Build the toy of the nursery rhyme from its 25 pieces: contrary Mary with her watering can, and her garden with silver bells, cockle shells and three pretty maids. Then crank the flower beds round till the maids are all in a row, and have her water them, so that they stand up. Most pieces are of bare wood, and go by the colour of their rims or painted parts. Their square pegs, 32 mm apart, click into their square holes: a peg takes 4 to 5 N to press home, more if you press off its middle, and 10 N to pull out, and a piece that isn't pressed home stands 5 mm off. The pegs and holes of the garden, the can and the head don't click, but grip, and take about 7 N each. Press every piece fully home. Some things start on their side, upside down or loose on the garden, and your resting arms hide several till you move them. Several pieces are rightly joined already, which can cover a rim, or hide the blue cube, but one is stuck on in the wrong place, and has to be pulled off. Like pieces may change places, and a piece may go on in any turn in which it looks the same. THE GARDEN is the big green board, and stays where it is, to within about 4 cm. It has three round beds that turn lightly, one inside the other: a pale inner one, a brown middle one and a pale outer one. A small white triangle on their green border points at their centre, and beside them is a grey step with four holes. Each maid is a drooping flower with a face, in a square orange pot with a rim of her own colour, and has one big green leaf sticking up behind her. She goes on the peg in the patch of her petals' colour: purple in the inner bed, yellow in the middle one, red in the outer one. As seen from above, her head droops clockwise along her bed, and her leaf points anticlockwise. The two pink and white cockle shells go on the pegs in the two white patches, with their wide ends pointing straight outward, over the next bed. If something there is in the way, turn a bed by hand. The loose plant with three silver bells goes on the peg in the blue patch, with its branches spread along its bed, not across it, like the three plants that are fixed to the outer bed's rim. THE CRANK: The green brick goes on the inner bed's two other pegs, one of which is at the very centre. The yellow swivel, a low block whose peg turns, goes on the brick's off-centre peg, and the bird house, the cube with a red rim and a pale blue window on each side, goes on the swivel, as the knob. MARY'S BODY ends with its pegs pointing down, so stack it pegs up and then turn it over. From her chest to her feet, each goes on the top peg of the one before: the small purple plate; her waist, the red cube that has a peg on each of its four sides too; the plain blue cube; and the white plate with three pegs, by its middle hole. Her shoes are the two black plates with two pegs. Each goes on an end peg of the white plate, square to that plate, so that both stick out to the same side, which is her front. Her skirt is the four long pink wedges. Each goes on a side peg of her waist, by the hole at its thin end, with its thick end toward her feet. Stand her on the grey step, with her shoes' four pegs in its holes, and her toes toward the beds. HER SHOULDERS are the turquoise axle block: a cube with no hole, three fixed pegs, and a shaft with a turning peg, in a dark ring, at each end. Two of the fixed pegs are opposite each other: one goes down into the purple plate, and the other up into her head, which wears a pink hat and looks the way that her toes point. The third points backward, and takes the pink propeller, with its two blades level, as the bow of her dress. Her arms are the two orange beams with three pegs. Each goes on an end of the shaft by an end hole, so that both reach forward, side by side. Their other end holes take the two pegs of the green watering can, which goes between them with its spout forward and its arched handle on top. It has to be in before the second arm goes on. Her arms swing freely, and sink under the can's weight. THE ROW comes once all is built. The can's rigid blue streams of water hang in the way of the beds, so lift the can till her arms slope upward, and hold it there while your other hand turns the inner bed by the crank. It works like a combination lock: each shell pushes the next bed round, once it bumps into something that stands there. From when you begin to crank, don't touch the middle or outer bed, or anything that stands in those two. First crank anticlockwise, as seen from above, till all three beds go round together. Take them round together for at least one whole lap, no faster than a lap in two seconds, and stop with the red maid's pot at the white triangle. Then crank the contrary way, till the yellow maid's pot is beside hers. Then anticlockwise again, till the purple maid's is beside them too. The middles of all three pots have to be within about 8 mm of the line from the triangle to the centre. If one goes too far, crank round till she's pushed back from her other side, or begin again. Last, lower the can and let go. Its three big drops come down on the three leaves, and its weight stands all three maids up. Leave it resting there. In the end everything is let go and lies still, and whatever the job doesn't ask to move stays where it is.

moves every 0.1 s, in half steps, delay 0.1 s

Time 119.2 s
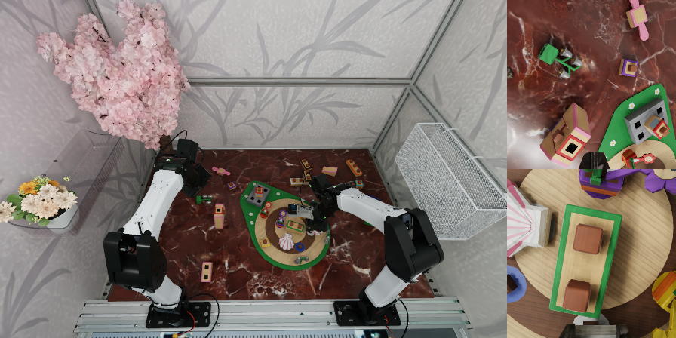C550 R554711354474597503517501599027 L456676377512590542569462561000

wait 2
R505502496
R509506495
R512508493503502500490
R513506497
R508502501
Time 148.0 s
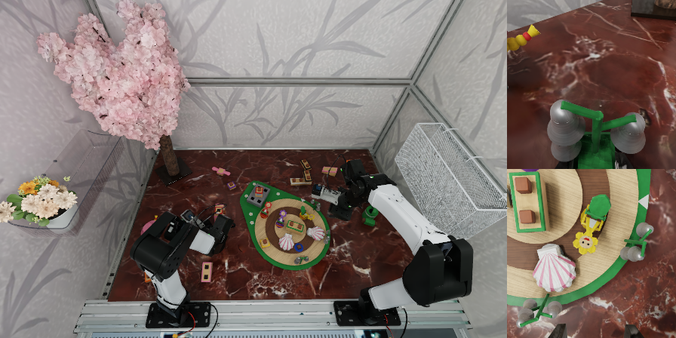C550 R572689359478595522542489590039 L437717358429540559563499577025

L499504498502498509490
L499504498502498509490
L499504498502498509490
L499504498502498509490
L499504498502498509490
L499504498502498509490
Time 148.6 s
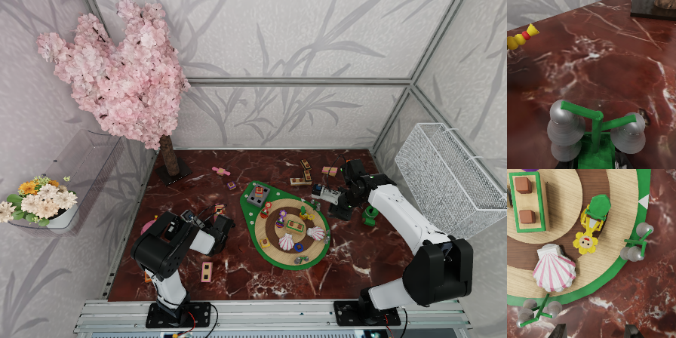C550 R572689359478595522542489590039 L437717359430540559563498577025

L498504497502496509490
L498504497502496509490
L498504497500498510490
L498502497500498510490
L499502498500498510490
L499502498502498509490
L499502498500498510490
L499502498500498510490
L499502498502498509490
L499502498502498509490
L499502498502498509490
L499502498500498510490
L499502498500498510490
L500502497502498509490
L502500499502498506490
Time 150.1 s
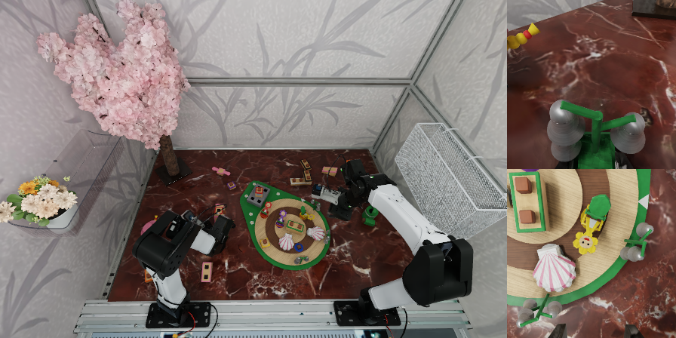C550 R572689359478595522542489590039 L436718358429539558563499578025

L502500499502498506490
L500500500502498506490
L500500500502498506490
L500500500501500504535
L500500500500500500535
L516492488500500500529
L530484474
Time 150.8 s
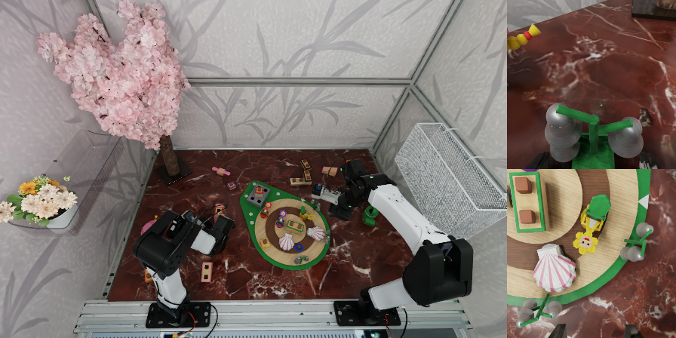C550 R572689359478595522542489590039 L437718357429539559564500577059

L547474463500502503500
L551464458
L557450450495510509495
L563438441490520516495
L570404440478528520494
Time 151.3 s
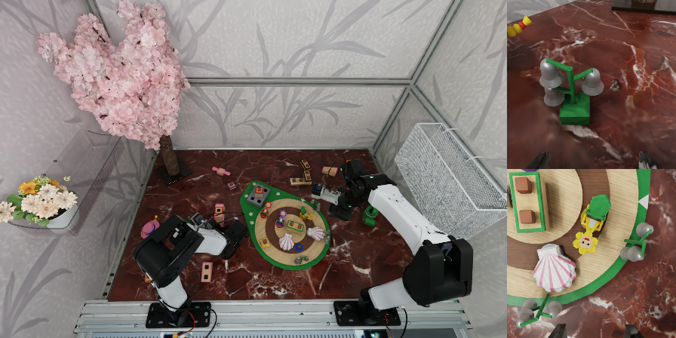C550 R572689359478595522542489590039 L451712352436541565571499571055

L572378446469532522500
L548354457451528518500
L519348460432524517500
L478364462417522517500
L455384462407524517500
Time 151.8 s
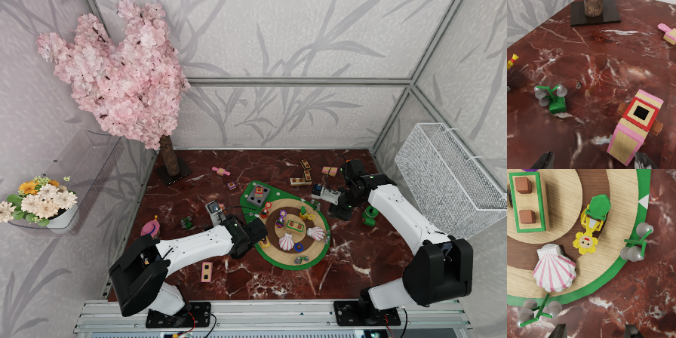C550 R572689359478595522542489590039 L465679348450556566583511554052

L432414459403532515500
L431430457402542508500
L434448458410556499500
L444458460417566491500
L454476470429578487500
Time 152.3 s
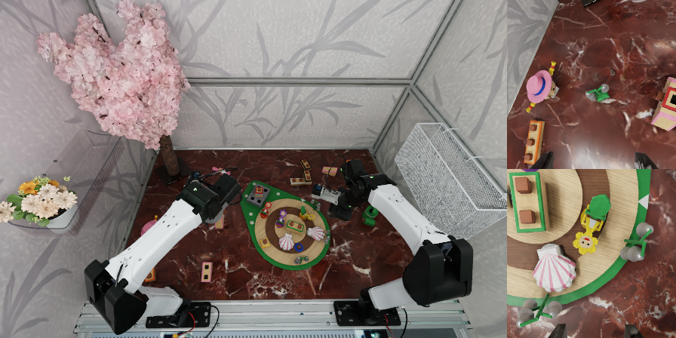C550 R572689359478595522542489590039 L448663345461582541591530527052

L465486482440586481500
L473508498453594479500
L480518513465598474500
L482550535478602472500
L482574555488604471500
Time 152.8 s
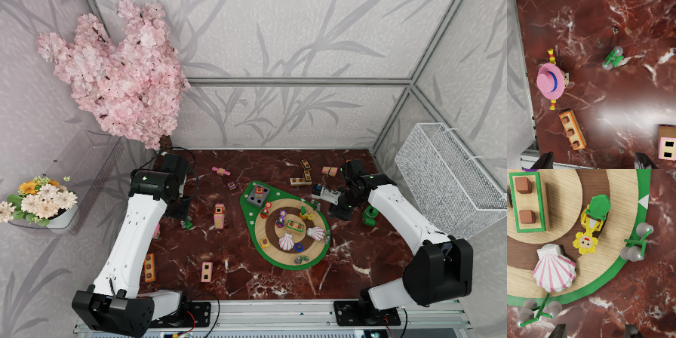C550 R572689359478595522542489590039 L435667343486595526596520479052

L487618568493594472500
L495640578498586471500
L506646576505568473500
L512636574510552477500
L521612565512536480500
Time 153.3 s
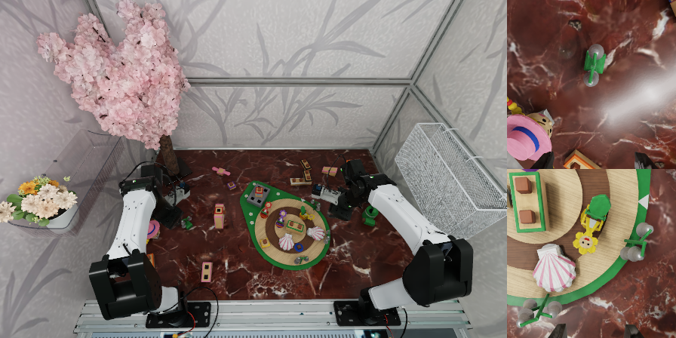C550 R572689359478595522542489590039 L432696350508598515582502443052

L521596560513524485500
L518568549513514487500
L518550539510508490500
L516522533511504491500
L514506527509502493500
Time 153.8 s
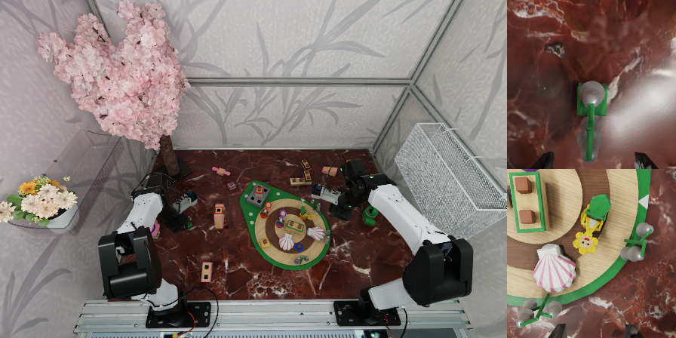C550 R572689359478595522542489590039 L432707354512598517578502438052

L513500520507502492500
L514500514504502492500
L514500512503502490500
L516500510503502490500
L516500510503502490500
L516502510503502490500
L516502510503502490500
L516500510503502490500
L516500510501502492500
L516502510501502492500
L516502510501502492500
L516502510501502492500
L516502510501502492500
L516500510501502492500
L513500510501502492500
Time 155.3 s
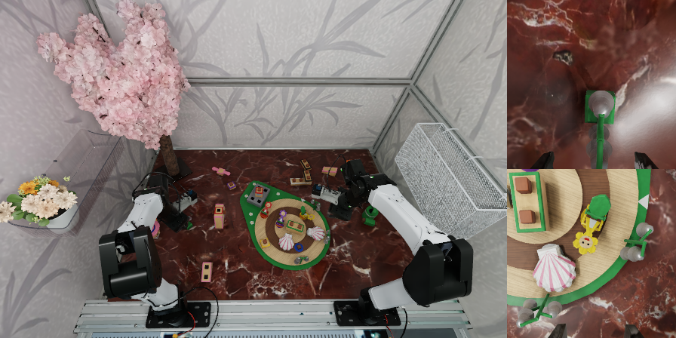C550 R572689359478595522542489590039 L433707356513597519578502437052

L510500510502502493500
L507498509
L505498509
L505498509
L505498509
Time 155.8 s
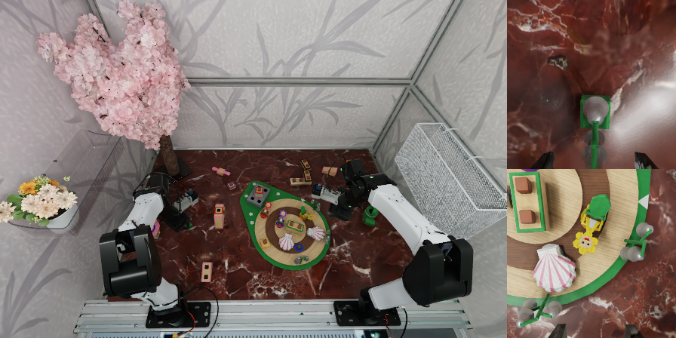C550 R572689359478595522542489590039 L434707356514597519578501437052

L503498508
L503498508
L503498508
L503498508
L503498508
L503498508
L501498507
L501496507
L499496506
L499496506
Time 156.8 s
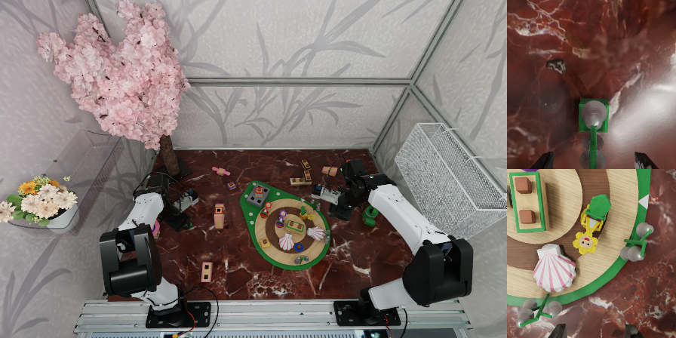C550 R572689359478595522542489590039 L434708356516597519578500437052

L500496503
L500496503
L503512508
L506528511501504502500
L509544511
L513554507
L511552504
L508544507
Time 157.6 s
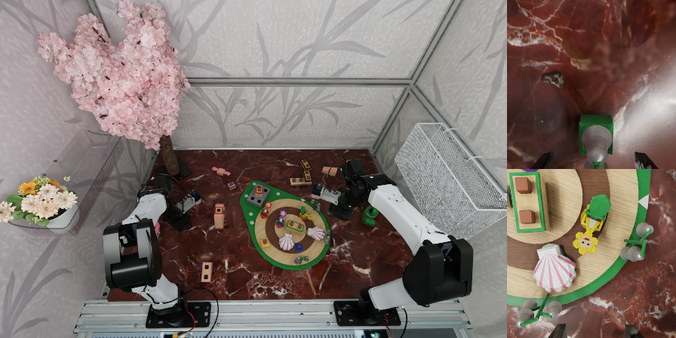C550 R572689359478595522542489590039 L436714358516597519576500435052

L505534506
L504530505
L503520500
L502516496
L501510492
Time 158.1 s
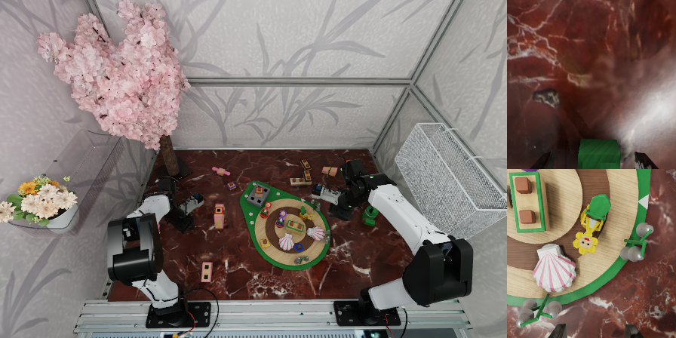C550 R572689359478595522542489590039 L436718360516597521576502435052

L503510490
L501510489
L501510489
L501510489
L501510489
L501510489
L503510490
L501506492
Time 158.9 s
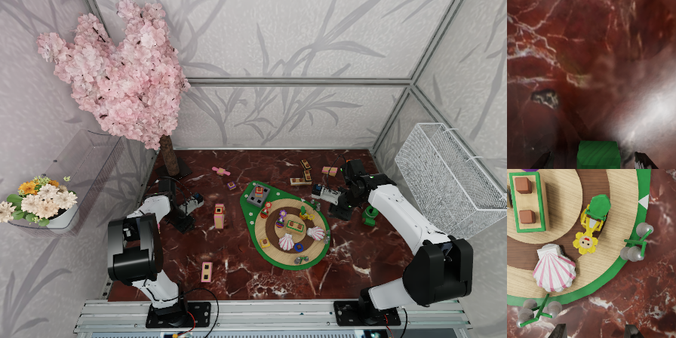C550 R572689359478595522542489590039 L437719359516597520576501435052

L499504496
hold
hold
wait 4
L497500500500502500460
L498500501500502500460
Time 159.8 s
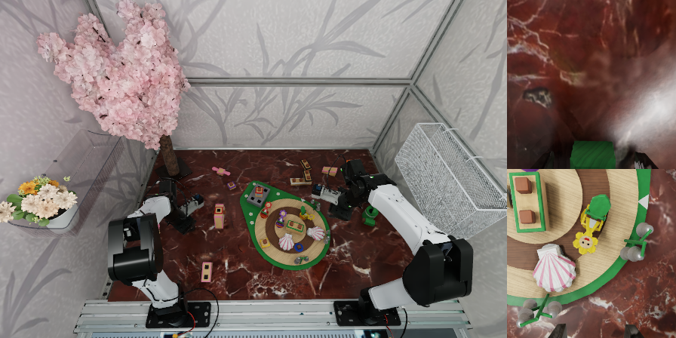C550 R572689359478595522542489590039 L437719359516597519576501435033

L498500501500502500466
L498500501500502500475
L498500501500502500475
L498498501500502500475
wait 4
R510486503503506500500 L500474500
R521472504507512499500 L501448502501500502490
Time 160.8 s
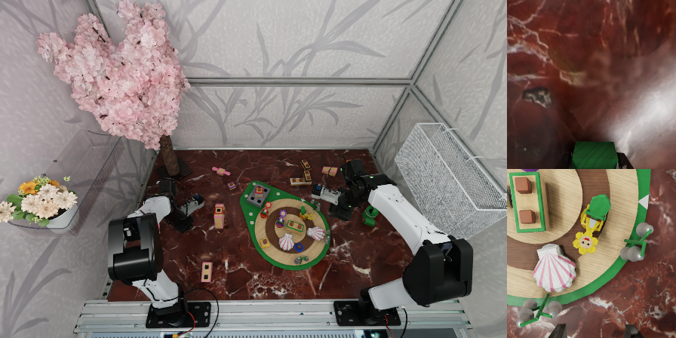C550 R572689359478595522543489590039 L437719359516597518576500435025

R538446506513522500500 L517404505504502502490
R549420507517530499500 L534366511507504502490
R551414506517530499500 L576348516508510501490
R548422500514530499500 L607356513503514500490
R538450493509522498500 L638392504496516498490
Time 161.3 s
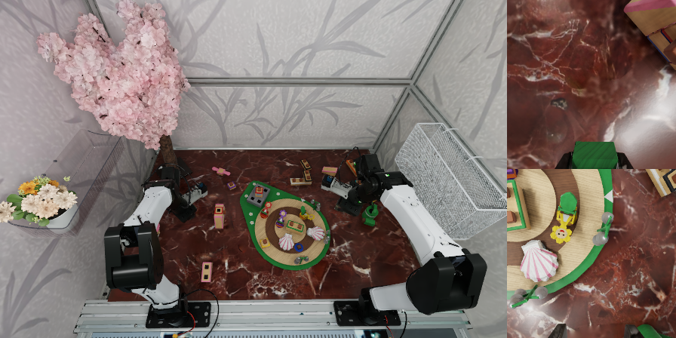C550 R579677361480592534555481581039 L447698365516596523570505429025

R529470492503518498500 L650420497492516499490
R516488495500510497500 L656452492490514500490
R507496499 L659472492490512500490
R504498502 L659486485491510502490
R504498502 L659490482496508501490
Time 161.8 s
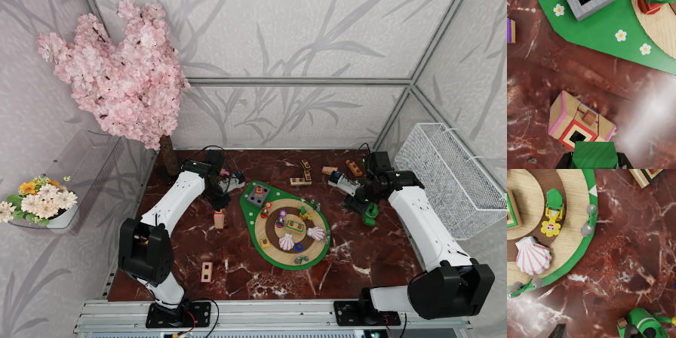C550 R582674360482592536559481578039 L482687364521596517555503416025

R506498501 L659498472497508500490
R506498501 L656504466499508498490
R504498502 L653514456500508500490
R504498502 L653520451502508499490
R504498502 L651530443503506498490
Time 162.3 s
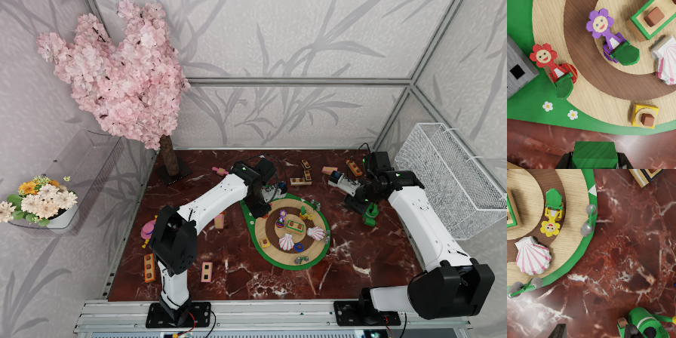C550 R582674360482592536560481578039 L518692352521597510541500409025

R506498501 L648536440503506495490
R506498501 L632548442505504493490
R504498502 L620558446505502493490
R504498502 L594564462506498495490
R504498502 L574566475506496495490
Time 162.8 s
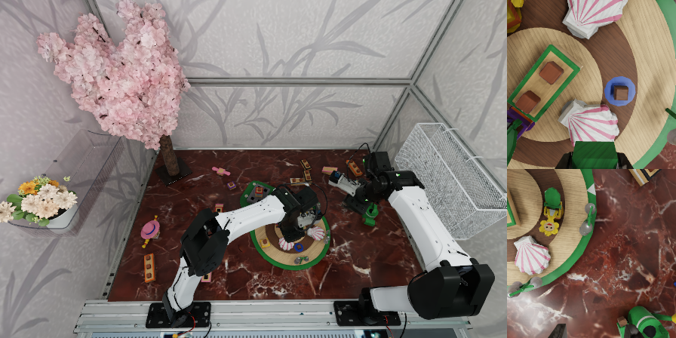C550 R582674360483592536560481578039 L540704338521598506532499405025

R504498502 L549554495506494495490
L528542506506492495490
L514520512503494495490
L510500513503496495490
L510494510503496495490
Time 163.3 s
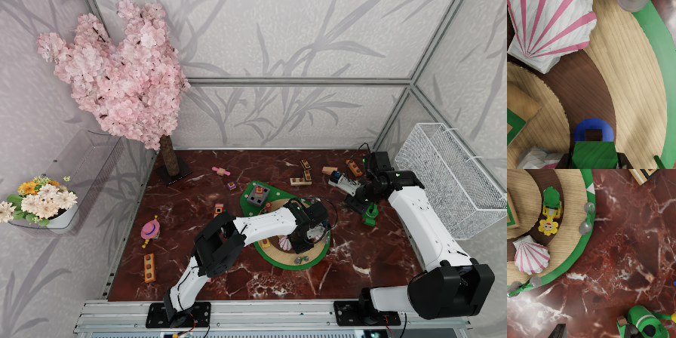C550 R582674360484592536560481577039 L545712336521597507533500406025

L507494509503496495490
L507494509503496495490
L506494508503496495490
L503494508
L503494508
